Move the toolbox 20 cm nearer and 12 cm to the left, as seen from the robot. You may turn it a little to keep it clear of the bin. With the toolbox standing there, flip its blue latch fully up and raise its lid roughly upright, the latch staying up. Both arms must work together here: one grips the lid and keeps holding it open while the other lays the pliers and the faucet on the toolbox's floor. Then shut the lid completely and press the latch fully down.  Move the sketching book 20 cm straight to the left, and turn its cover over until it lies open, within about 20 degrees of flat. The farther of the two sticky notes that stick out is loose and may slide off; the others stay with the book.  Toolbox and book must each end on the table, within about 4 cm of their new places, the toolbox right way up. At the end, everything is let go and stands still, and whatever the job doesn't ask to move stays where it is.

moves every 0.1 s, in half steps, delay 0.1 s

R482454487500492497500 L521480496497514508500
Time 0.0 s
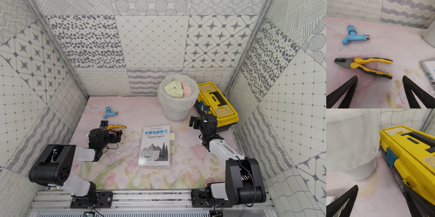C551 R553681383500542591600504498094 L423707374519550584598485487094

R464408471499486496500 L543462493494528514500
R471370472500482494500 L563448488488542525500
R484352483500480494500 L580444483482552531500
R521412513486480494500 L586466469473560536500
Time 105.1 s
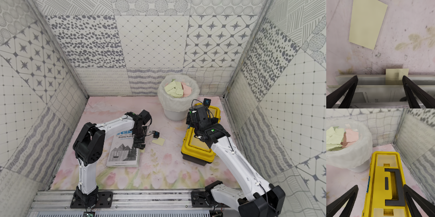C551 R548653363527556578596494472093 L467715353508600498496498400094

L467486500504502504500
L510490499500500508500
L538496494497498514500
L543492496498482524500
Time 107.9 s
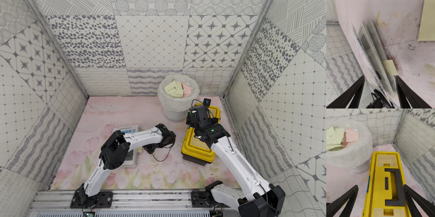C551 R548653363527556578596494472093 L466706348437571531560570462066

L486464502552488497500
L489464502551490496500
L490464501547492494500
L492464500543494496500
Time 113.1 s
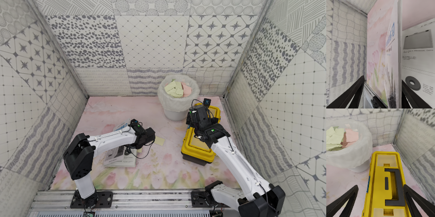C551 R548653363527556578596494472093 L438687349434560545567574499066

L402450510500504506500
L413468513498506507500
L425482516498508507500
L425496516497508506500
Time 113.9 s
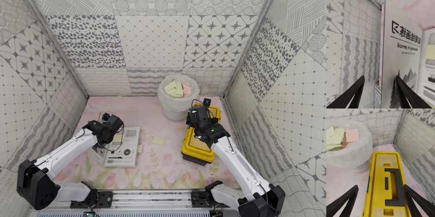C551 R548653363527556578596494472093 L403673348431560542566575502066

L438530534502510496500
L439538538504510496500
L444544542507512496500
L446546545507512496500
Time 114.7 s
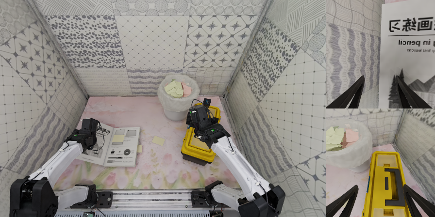C551 R548653363527556578596494472093 L379687347430561537565576498066

L476562545509512497500
L476566542513512496500
L478560538513510496500
L483556538516510496500
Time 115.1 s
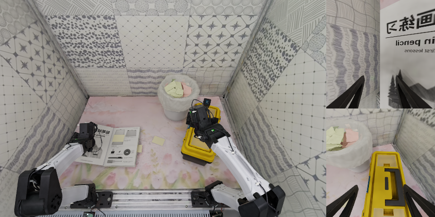C551 R548653363527556578596494472093 L374698348430563535565576495066

L487550542519510496500
L490552537519508496500
L492552535517508498500
L498532532517508498500
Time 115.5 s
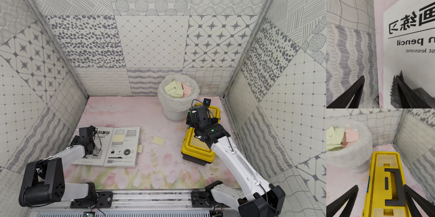C551 R548653363527556578596494472093 L371707348431563535565575494066

L500516533517506498500
L508468526516504496500
L514430520514502498500
L517410512510502499500
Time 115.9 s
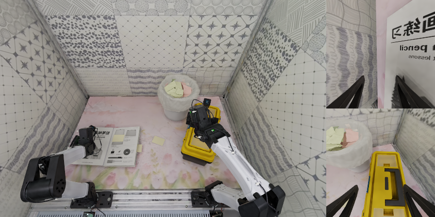C551 R548653363527556578596494472093 L370707351430560538564576497066

L515410505506500500500
L513424496499500499500
L512436489494498497500
L509460495
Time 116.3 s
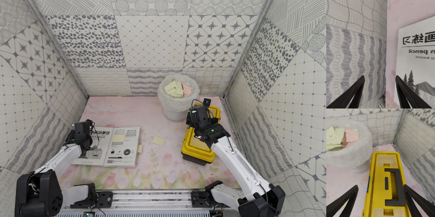C551 R548653363527556578596494472093 L371690351430558540564577499066

L508482500
L505502506
L505504511
L504504516506502497500
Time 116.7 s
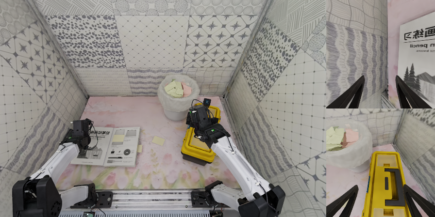C551 R548653363527556578596494472093 L372687348430561537564577496066

L502508517504502499500
L501512516
L500518514501500499500
L500518514
L501516516
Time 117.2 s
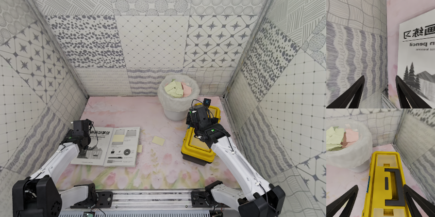C551 R548653363527556578596494472093 L372688348430561536564576495066

L502512514
L501510516
L501510516506500497500
L501510516506502497500
L502510517507502499500
L502508517507502499500
L502510517507502499500
L502508517507502499500
L502508517507502499500
L502508517507502499500
L502508517507502499500
L502508517507502499500
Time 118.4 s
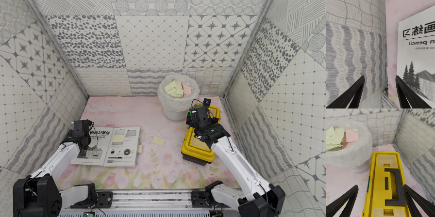C551 R548653363527556578596494472093 L372689347430562535564576494066

L502506517507502499500
L501502516507500499500
L501500513
L501500510
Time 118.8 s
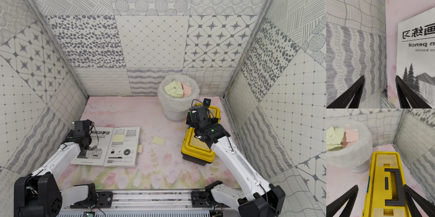C551 R548653363527556578596494472093 L372690348430561536564577495066

L501500507
L501500504
hold
hold
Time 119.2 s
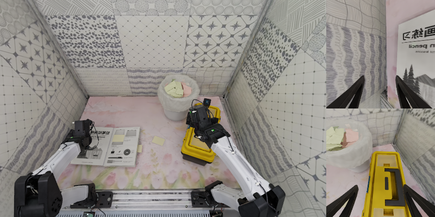C551 R548653363527556578596494472093 L372690349429561536564577496066

hold
hold
hold
hold
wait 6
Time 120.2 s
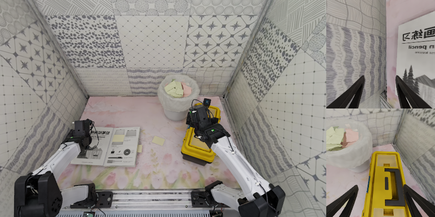C551 R548653363527556578596494472093 L372690349430561537565576497066

hold
hold
hold
hold
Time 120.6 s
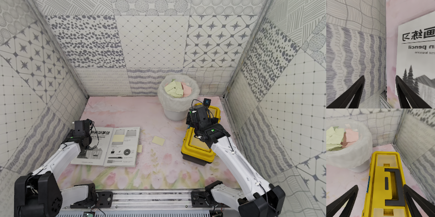C551 R548653363527556578596494472093 L372690349430561537565576497066

done
